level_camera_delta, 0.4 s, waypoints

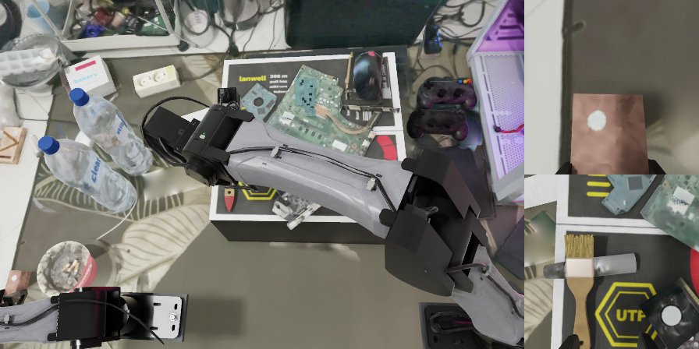R -101 610 273, 2 90 43, 100 -2 1, 42. L -690 880 62, -1 80 60, 100 5 -4, 49. Camera 701, -9 93 37, 100 10 0

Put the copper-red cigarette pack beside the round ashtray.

R495494507508501502499 L515515506502500492498
